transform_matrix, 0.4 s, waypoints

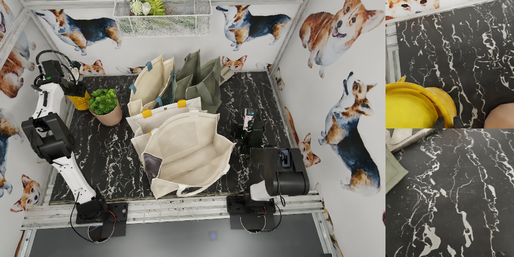R 362 -323 62, 87 -4 -48, -7 -100 -4, 91. L 544 433 145, 61 -5 -79, -20 -98 -9, 9. Camera -132 -48 921, 49 -3 -87, -6 -100 1
right matrix: 0.481 -0.071 0.874 0.362 -0.069 -0.997 -0.042 -0.323 0.874 -0.040 -0.485 0.062; gripper: 0.091
left matrix: 0.766 -0.196 0.612 0.544 -0.209 -0.976 -0.051 0.433 0.608 -0.089 -0.789 0.145; gripper: 0.009

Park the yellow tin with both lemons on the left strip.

right matrix: 0.481 -0.071 0.874 0.363 -0.069 -0.997 -0.042 -0.323 0.874 -0.040 -0.484 0.062
left matrix: 0.727 -0.257 0.637 0.478 -0.252 -0.962 -0.100 0.436 0.639 -0.088 -0.764 0.158; gripper: 0.000
